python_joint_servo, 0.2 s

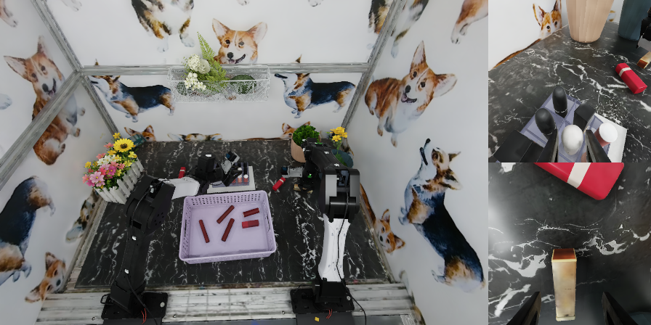R joints -5 128 102 -62 0 -77, 443 -331 32, 4 0 -100, 96 -28 4, 59. L joints -26 132 83 22 29 12, 503 -36 75, 49 -77 -39, -84 -54 1, 26. Camera -129 -44 889, 64 -2 -77, -3 -100 0
right.servo_j([-0.086, 2.231, 1.785, -1.077, -0.006, -1.337])
right.gripper.move(0.059)
left.servo_j([-0.456, 2.299, 1.449, 0.389, 0.505, 0.217])
left.gripper.move(0.026)

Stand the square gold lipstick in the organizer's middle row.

right.servo_j([-0.084, 2.263, 1.776, -1.073, -0.005, -1.335])
left.servo_j([-0.456, 2.296, 1.450, 0.392, 0.504, 0.219])
left.gripper.move(0.025)
